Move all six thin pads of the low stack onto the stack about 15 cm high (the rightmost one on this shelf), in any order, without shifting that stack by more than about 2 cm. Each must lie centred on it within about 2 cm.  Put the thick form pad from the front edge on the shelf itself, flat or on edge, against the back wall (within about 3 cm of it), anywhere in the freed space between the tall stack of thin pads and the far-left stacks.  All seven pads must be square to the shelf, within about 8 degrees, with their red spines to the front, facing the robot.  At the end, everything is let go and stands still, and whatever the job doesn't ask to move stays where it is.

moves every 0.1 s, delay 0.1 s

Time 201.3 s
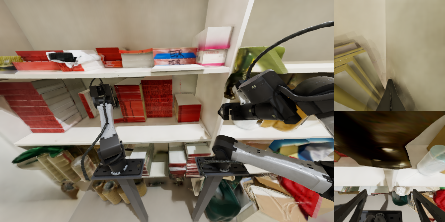C530 R569555342499555583600497503093 L379604455500586552496448585000

L505494501500502499500
L505498498
L505502498499501499500
L505506497
L505507496498501498500
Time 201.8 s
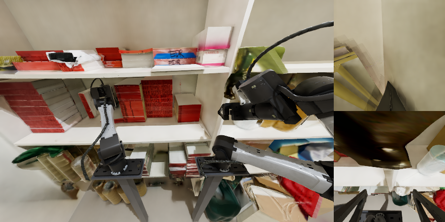C530 R569555342499555583600497503093 L379605456500585553497447585000

L505509496498501498500
L505512495497501498500
L505515495497501498500
L505518495497501498500
L505518495497501498500
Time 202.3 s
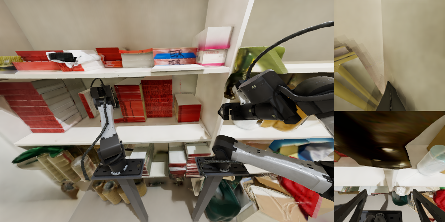C530 R569555342499555583600497503093 L379605456500585553497447585000

L505519495497501498500
L505519495497502498500
L505519495497502498500
L505519495497502498500
L505519495497502498500
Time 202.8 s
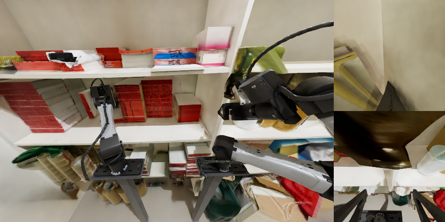C530 R569555342499555583600497503093 L379605456499584553497447584000

L505519495496502498500
L505519495496502498500
L505519495496502498500
L505519495496502498500
L505519495496502498500
L505519495496502498500
L505519495496502498500
L505519495496502498500
L505522480490500496500
L505524464483499494500
L505525464483499494500
L507531453479498493500
L509538440474498491500
L510541432471497491500
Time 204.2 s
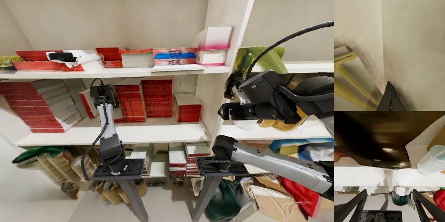C530 R569555342499555583600497503093 L379605455499584554497446584000

L510541435471497491500
L509541439472497491500
L509541440472498490500
L509541440472498490500
L509541440472498490500
L509541440472498490500
L509541440472498490500
L509541440472498490500
L509541440472498490500
L509541440472498490500
L509541440472498490500
L509541440472498490500
L509541440472498490500
L500500500500500500500
hold
L500502498
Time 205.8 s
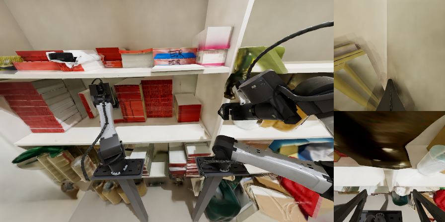C530 R569555342499555583600497503093 L379605454499585553497447585000

L500502496
L500502495
L500502494
L500502495
L501502495
L501502495
L501502495
L501502495
L496501497497501501500
L491499499497503502500
L488503500497503502500
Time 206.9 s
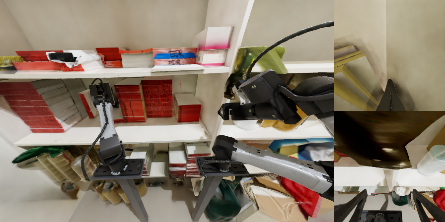C530 R569555342499555583600497503093 L379605455499585553497447585000

L486506499498502502500
L489511493497501501500
L493516489495500500500
L494519485493499499500
L494522480491499499500
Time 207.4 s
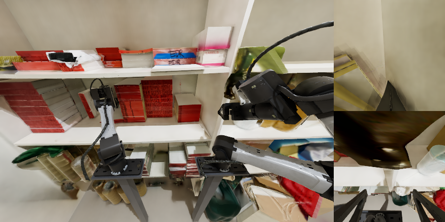C530 R569555342499555583600497503093 L377606456499586552499448586000

L496531468487498497500
L497540455482497496500
L498549444477496494500
L498549445476496494500
L499549446476497493500
L499550447476497493500
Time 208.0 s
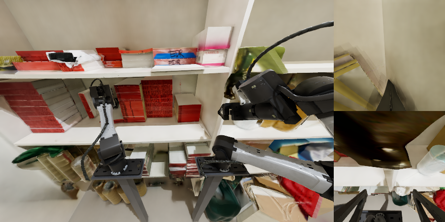C530 R569555342499555583600497503093 L377606455498585553500447585000

L499550447476497493500
L499550447476497493500
L499550447476497493500
L499550447475497493500
L499550447475497493500
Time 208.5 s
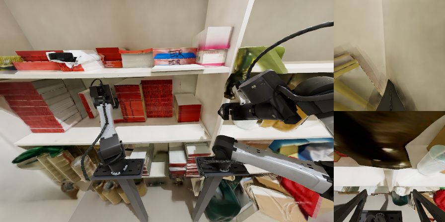C530 R569555342499555583600497503093 L377606455498585553500447585000

L499549447475497493500
L499549447476497493500
L499550447476497493500
L499550447476497493500
L499550447476497493500
L500500500500500500500
hold
L499502498
L499502498
L499502498
L499502498
L499502498
L499502498
L499502498
L498505500
L498508501
L497510503
L497511503
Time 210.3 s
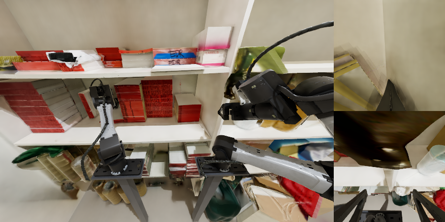C530 R569555342499555583600497503093 L377606455498585553500447585000

L498514502
L498517502
L498519503
L498519503
L498519503
L498519503
L498519503
L498519503
L498519503
L498519503
L498519503
L498519503
L498519503
L498519503
L498519503
L498519503
L498519503
L498519501500500500521
L498518499500500500521
L498519497499500500516
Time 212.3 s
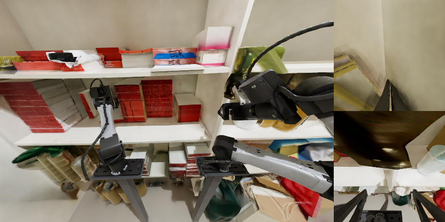C530 R569555342499555583600497503093 L376605454499585552498448585016

L500522501
L500522501
L501522501
L501522501
L501522501
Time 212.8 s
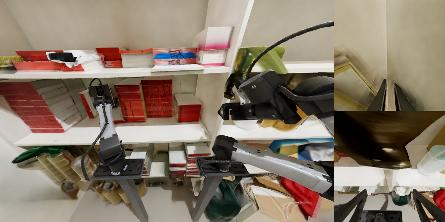C530 R569555342499555583600497503093 L376605454498585553498447585017

L501522501
L501522501
L501522501
L501522501
L501522501
L501522501
L500522501
L501522501
L501522501
L500522501
L501522501
L500500500500500500500
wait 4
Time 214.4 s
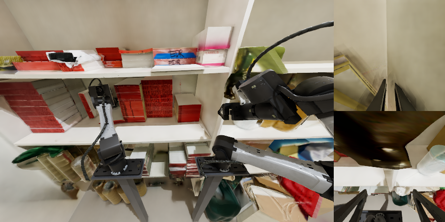C530 R569555342499555583600497503093 L376605454498585553498447585018

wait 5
L501502502500501500481
L502503503499502499481
L509499505500502497494
L517499506500502495500
L523499506501502493500
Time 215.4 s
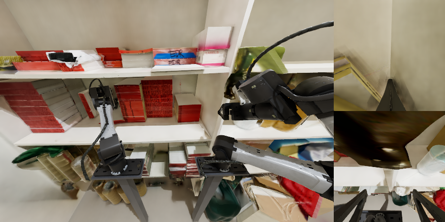C530 R569555342499555583600497503093 L376607453499586551497449586000

L525499505500501492500
L528500506500501491500
L527499506500501491500
L528502506501502491500
L529505507501502492500
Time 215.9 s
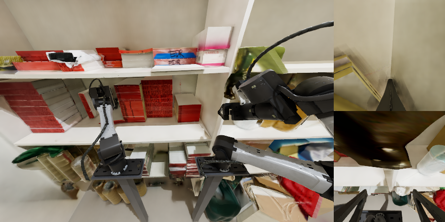C530 R569555342499555583600497503093 L377607453500586550495450586000

L529507507501503492500
L529510506501503492500
L529513505500503492500
L529515504499503491500
L529515504499503491500
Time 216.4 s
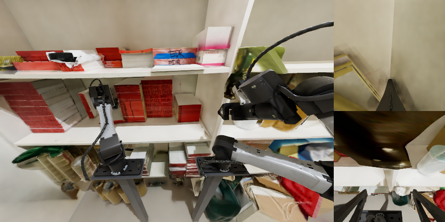C530 R569555342499555583600497503093 L377606453499586552495448585000

L529515504499503491500
L530516503498503491500
L530516503498503491500
L530516503498503491500
L530516503498503491500
L530516503498503491500
